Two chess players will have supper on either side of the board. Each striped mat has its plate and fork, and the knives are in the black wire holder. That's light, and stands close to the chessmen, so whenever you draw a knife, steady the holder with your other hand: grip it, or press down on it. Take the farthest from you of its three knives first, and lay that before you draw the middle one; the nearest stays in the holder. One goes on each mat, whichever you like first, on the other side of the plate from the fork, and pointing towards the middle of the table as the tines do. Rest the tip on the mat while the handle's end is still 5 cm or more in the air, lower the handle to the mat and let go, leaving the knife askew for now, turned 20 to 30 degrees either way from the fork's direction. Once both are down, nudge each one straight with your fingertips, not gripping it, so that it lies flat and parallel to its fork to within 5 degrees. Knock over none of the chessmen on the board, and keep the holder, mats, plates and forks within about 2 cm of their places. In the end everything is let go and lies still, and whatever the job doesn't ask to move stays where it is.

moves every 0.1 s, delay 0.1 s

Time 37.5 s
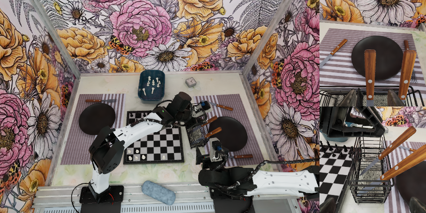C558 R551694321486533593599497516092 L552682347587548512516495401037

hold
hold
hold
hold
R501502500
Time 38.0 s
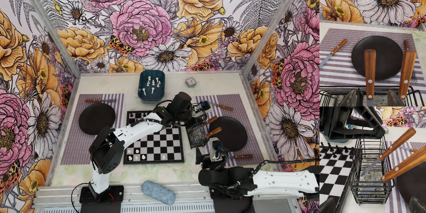C558 R551694321486533593599497516092 L552682347587548512516495401037

R501502500
R498503506 L506502502499501501500
R495503511499501499500 L512503503
R493506518 L519507504500501502500
R491510519 L522510504
R489512513499495499500 L517510502
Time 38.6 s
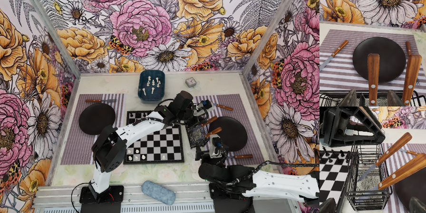C558 R553694326493533594599496509092 L555683349587548512516496401037

R487508509499493500500 L516510498
R486506507499493501500 L516507496
R489506507499494501500 L517505496
R491508507499495501500 L517505497
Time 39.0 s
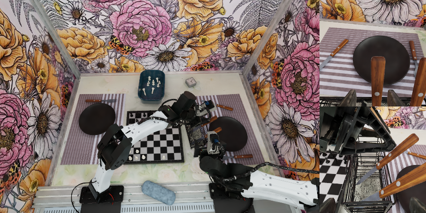C558 R551694329491533594599495511092 L558686350586549512516496401037

R492508504499495501500 L513503497
R492507502499496501500 L513503498
R493507500499496501500 L513502498
R494507500499496501500 L515503498
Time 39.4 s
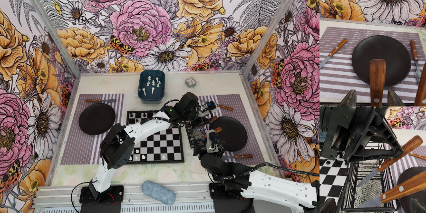C558 R550695330490533594599495513092 L560688350586550512517496401037

R495507499499497501500 L515503497
R495507499499497501500 L513502497
R496505500 L510499497
R497502500 L509497497
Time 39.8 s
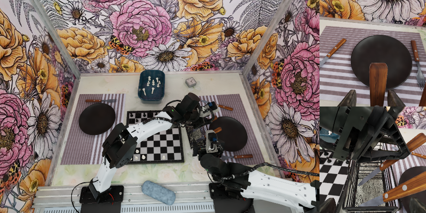C558 R549696330488534593599495515092 L561689350585551512517495401037

R498501500 L509497497
L509497497
R500500500500500500495 L508498497500501499495
R501500500500500500495 L505499498500501500495
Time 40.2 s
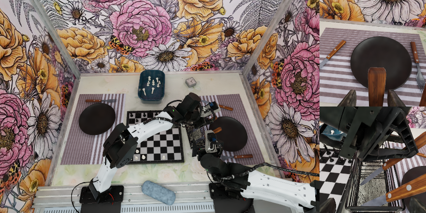C558 R549696330487534593599496516090 L563688350586550511516496401035

R501500500500500500492 L502500500500500500492
R501500500500500500492 L500501501500500500492
R501500500500500500492 L499501500500500500492
R501500500500500500492 L499501500499500501492
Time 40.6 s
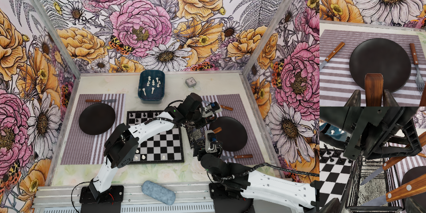C558 R549696330486534593599496516079 L564688350586549511515496401024

R500500500500500500492 L499501500499500500492
R500500500500500500492 L499501500500500500492
R500500500500500499492 L499502500500500501492
R500500500500500499492 L499502500500500501492
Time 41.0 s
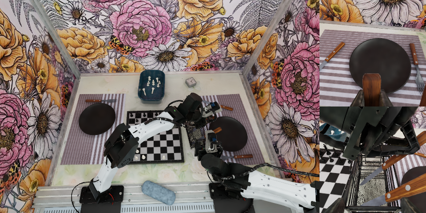C558 R549696330487533593599496515067 L564688350586549511515496401017

R499500500500500500492 L499502500499500501495
R499500500500500500492 L499501500499500501506
R499500500500500500495
R500500500500500500495
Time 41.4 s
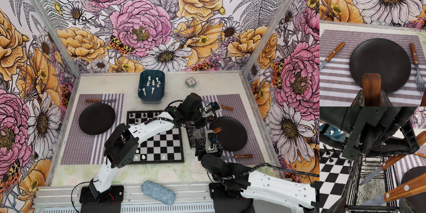C558 R549696330487533593599496515066 L564688350586549511515496401017

R500500500500500500506
hold
hold
L499502499
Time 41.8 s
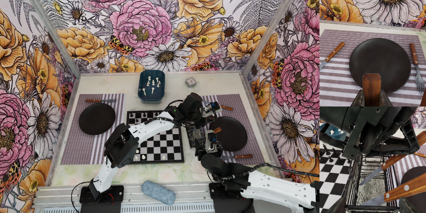C558 R549696330487533593599496515066 L564688350586550511516495401017

L499502499
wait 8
L502496499500500499500
L503491500
L508479501500500497500
L512468502501500496500
L515455502502499494500
L515448502502499493500
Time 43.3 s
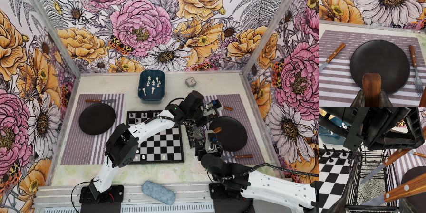C558 R549696330487533593599496515066 L566682351587549511516495401017

L512458500502499494500
L505460501502497493500
L498462502502495493500
L495456503502493492500
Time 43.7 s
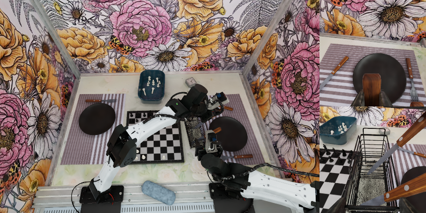C558 R549696330487533593599496515066 L568673351588545513517494402017

L493440505504491489500
L490425506506489487500
L491427504507491487500
L491422504508491486500
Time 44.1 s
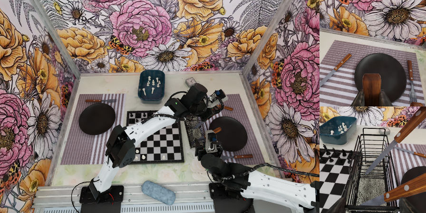C558 R549696330487533593599496515066 L566667353588544519525492404017

L490423506508487488500
L488421508507482490500
L488427507507482492500
L478436495506482493500
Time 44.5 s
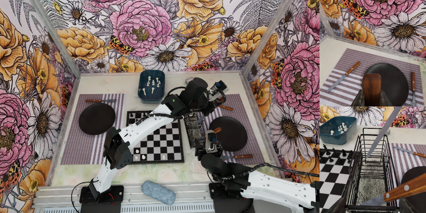C558 R549696330487533593599496515066 L564651355586538533538494408017

L468450485504482495500
L471462485503486496500
L470466481503488494500
L470473479503489493500
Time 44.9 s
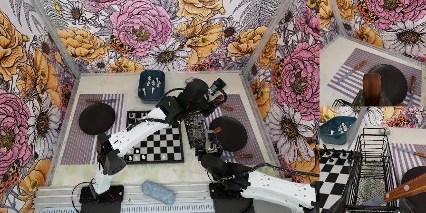C558 R549696330487533593599496515066 L557646350582539542547494412017

L466482473502489494500
L476473479504491491500
L476467480505491489500
L473468481505490488500
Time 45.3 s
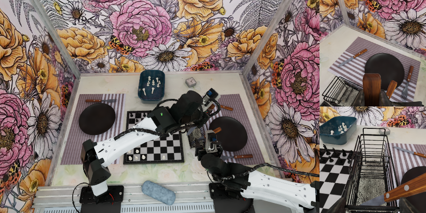C558 R549696330487533593599496515066 L547650340577544546554493416017

L468475476504489490500
L475473482505491490500
R500500500500500500527 L476473483504490489500
R500500500500500500527 L473478483503488490500
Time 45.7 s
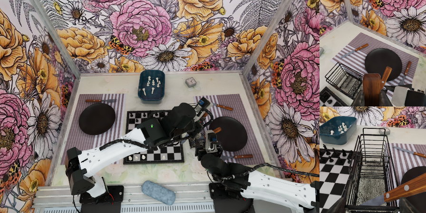C558 R549696330487533593599496515076 L540650332575544550559493419017

R500500500500500500516 L467486478502487491500
L474482484503489491500
L472484486502487491500
L470488487501485492500
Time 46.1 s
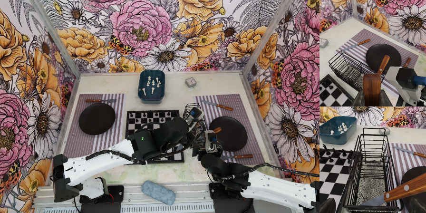C558 R549696330487533593599496515092 L532651324571543556565491424017

L464496481500484493500
L470493487501487493500
R500499496 L467495490500485494500
R501498492 L465499490499483494500
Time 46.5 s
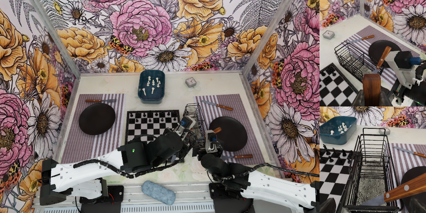C558 R549696330487534593599496516092 L523654317566543561571488431017

R502497489 L460506485498482496500
R505494492 L467503489499485496500
R507489489502504501500 L464505494499483496500
R508484484502505502500 L462508494498480496500
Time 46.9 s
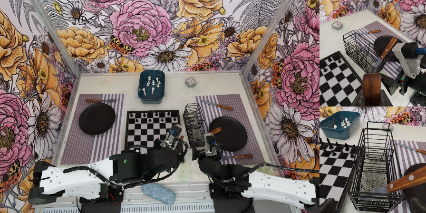C558 R548698326485536592598494518092 L515657311560545567578485440017

R508482479502505502500 L457514490498479497500
R511487487502506501500 L465508495499483497500
R513486497501510501500 L462510499499481497500
R511482504500513502500 L459512500498479497500
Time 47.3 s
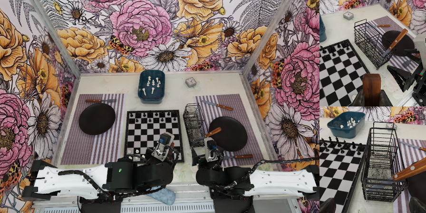C558 R547696320483537591598497519092 L506662306551548572586482451017

R504475506499514503500 L455516497498478498500
R500474513498516505495 L451519498498477499500
R501476519496518506495 L448520502498476499500
R501479520495516506493 L451517504499477499500
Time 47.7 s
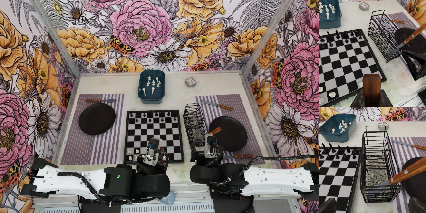C558 R546689323496540592600501504088 L495670302538553576593479468017

R499483521493514507490 L450517506499477499500
R499487522491514507490 L449517507499476499500
R500490520492512506490 L453516508500479500500
R501491521491512507490 L453516509500479501500
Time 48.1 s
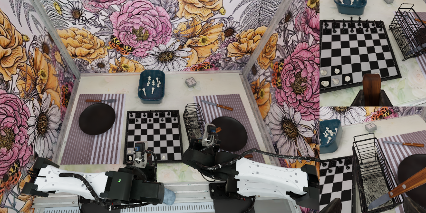C558 R546685331509547588599507486074 L482677302522559578597477490017

R504494522490513507490 L452516510499479501500
R505496520491512507490 L456514509499481502500
R506499521491512507490 L454515510498481502500
R508501521490513507490 L451517512496480502500
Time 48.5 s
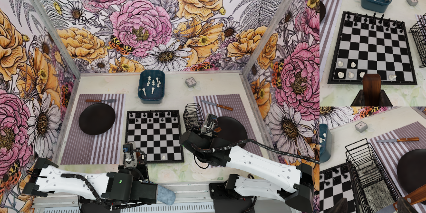C558 R547684338518555582595512471059 L472682303509562578596475509017

R508500521491512507490 L454516512497482503500
R510502521491512507490 L454516512496482504500
R513505521490513508490 L454517512495482504500
R513505520491512507490 L456516511495484505500
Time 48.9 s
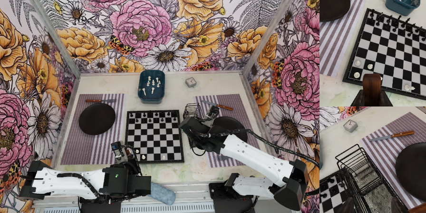C558 R551686347527564572587515453042 L458688307492567574591475533017

R513507520491512507490 L456515511495485505500
R515508520491512508490 L456516512495486505500
R515508520491512507490 L459515512495487506500
R517510520491513508490 L460515513494488506500
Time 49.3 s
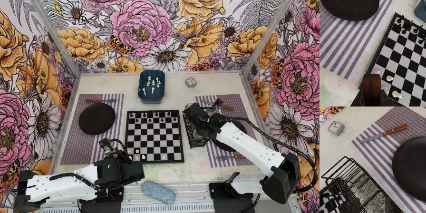C558 R557690355533572562578516440027 L444693310479571567582476552017

R518512519491513508490 L462514514493489505500
R519511518491512508490 L464515514493490506500
R521513517491512508490 L465513514493492505500
R521514517491512508492 L466513516492492504500
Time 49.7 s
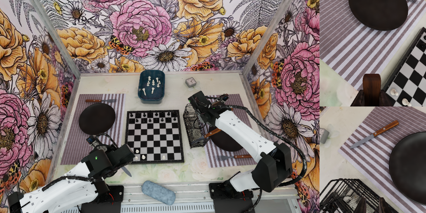C558 R564695362536579550567516427012 L431697314465575556570481569017

R521514517491512508494 L466512516493492504500
R523515516491513508495 L467512518493493504500
R524516515491513508495 L467511520493494503500
R524517514491513508500 L466511521493493503500
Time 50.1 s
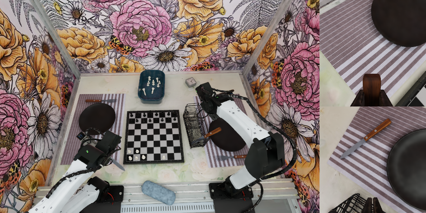C558 R571700368536584540556514418000 L419700318457578545558486580017

R526518513490512508500 L466510522493493502500
R526519512490512508500 L466509523494493502500
R528519512490513508500 L465507525495491501500
R529521510490513508500 L470501525498493501500
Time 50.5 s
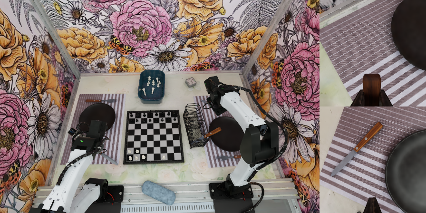C558 R582707374535590525540510409000 L406706323451583527544498590017

R530522509490513508500 L475495524500495502500
R530522507490513508500 L479494520501496502500
R529521506490513508500 L485492514502497502500
R526519503490511507500 L491494509502499502500
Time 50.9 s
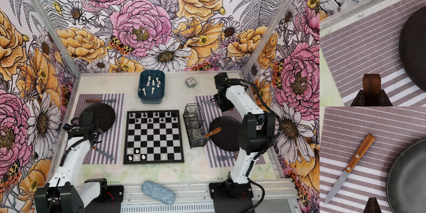C558 R592715379532594513526505403000 L400707327450583522539499592017

R522517500491510507500 L495494505502501502500
R518514498492508506500 L496493504502501502500
R514510497493507505500 L496494503
R510508496493505504500 L496493503
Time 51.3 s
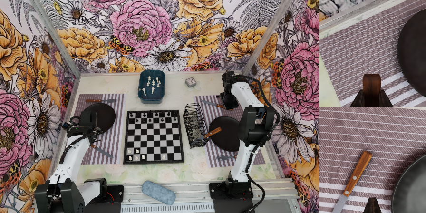C558 R598719381529596507517502402000 L400707328450583523540499592017

R508507495494504504500 L496494503
R507506494494504504500 L497494502
R507506494494504503500 L497496501
R507505495494504503500 L498497500
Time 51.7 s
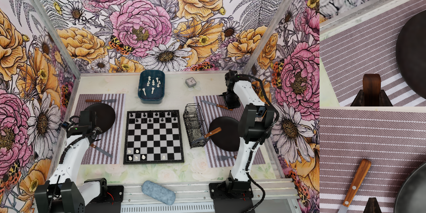C558 R601721382527596504514501401000 L400706328450583524541498591017

R506506494494503503500 L498498500
R506505493494503503500 L498498500
R504504492495502502500 L498499500
R501502493495502502500 L499499499
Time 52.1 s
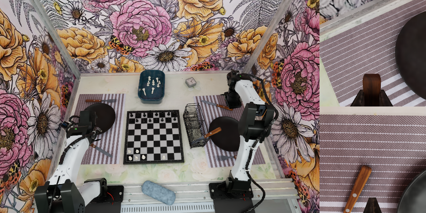C558 R603723382526597502511499401000 L400705329449582524540498591017

R499501493496501502500
R499501493496501502500
R499501492496501502500
R499501493496501501500
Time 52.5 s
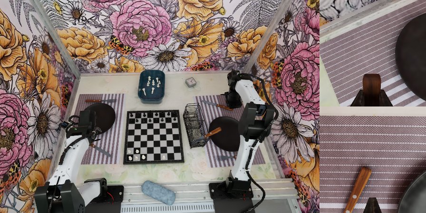C558 R603723382525597501511499401000 L399705329448582524540498592017

R500501494496501501500
R500501495
R500500497
R500500498
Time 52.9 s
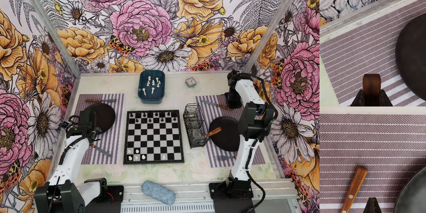C558 R603723381524597498510496401000 L399705329448582524540498592017

hold
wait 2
L500505500
L500510499
L500517499
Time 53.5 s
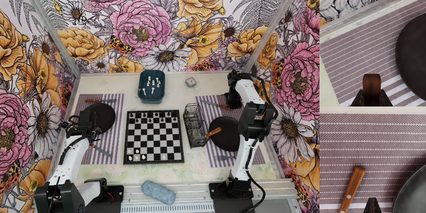C558 R603723381524597498510495401000 L399706329448582525540498592017

L500523499499499501500
L499523500
L497520503
L496517504
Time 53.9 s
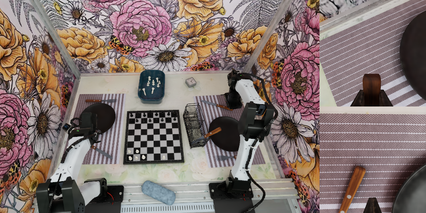C558 R603723381524597498510495401000 L399711328448582523540499592017

L496515504
L494520503499500496500
L493525503497500492500
L495531503494501487500
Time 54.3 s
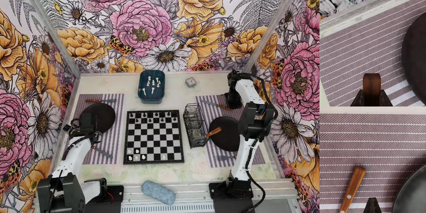C558 R603723381524597498510495401000 L397714329448583522537499593017

L498534505493503484500
L501533505493504483500
L503528506495504484500
L505521508497505486500
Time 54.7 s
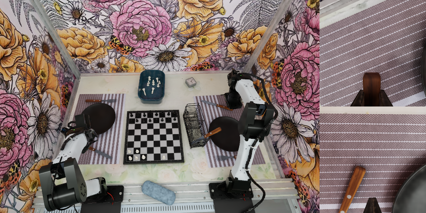C558 R603723381524597498510495401000 L394724328459590514535502594017

L505517509499505490500
L505515508501504494500
L505514507501503496500
L504513505502502497500
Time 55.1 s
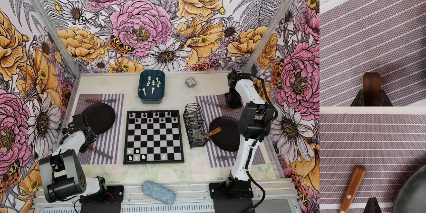C558 R603723381524597498510495401000 L394728330464592514538500593017

L504516502501502498500
L504517501
L504516500
L504513500
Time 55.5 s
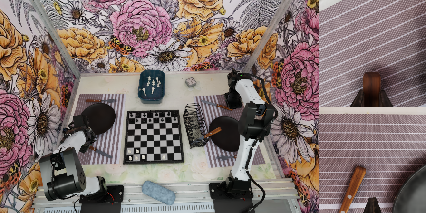C558 R603723381524597498510495401000 L394730330464592515538500593017

L504510500
L504509500
L505509499
L505509498499501498520
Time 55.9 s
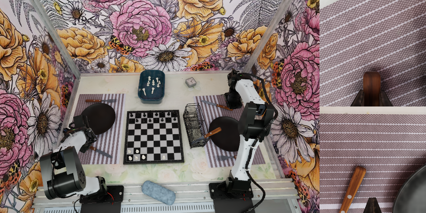C558 R603723381524597498510495401000 L394730331464592516538499592017

L505509498499501498520
L505508497499501498513
L500500500500500500500
hold
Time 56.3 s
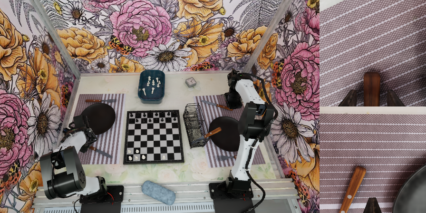C558 R603723381524597498510495401000 L393730331463591517538498593036

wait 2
R501504500 L501496499
R501507499499500500500 L501491499
R502515499497500501500 L500483499500498499500
R502521497495500501500 L500476499500497498500
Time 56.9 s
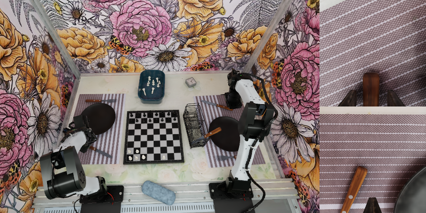C558 R603725381524597497510494401000 L393729330463592515538500593036

R502523497494500501500 L500472502504491496500
R502520498495500501500 L501473504506485493500
R502514499497500501500 L503482507507480491495
R502509500498500501500 L504489510507477489495
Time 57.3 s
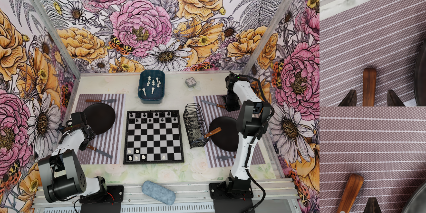C558 R603731380523597492510489401000 L393724332465592516529494596035

R502504500 L505495513508475488490
R501502499 L505499514507475488490
R501501498 L504504511505479489490
R501501498 L503506508502484492490
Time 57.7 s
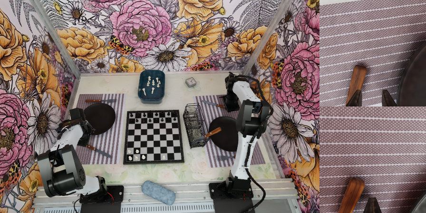C558 R603732381523597492510489401000 L394724336471594515507487599021

R501501498 L502505505501489494490
R501501498 L501504504500493496491
R501501498 L500502504500495497493
L499503505500497497495
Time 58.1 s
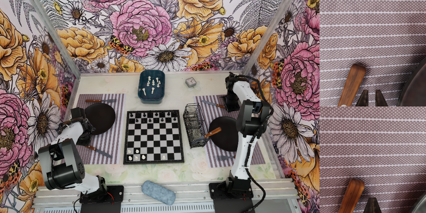C558 R604732381523597491509489401000 L395728335474596511499489599005

R499501498 L499503505500497498495
R499501498 L499503505500498498500
L498502505
L498500505
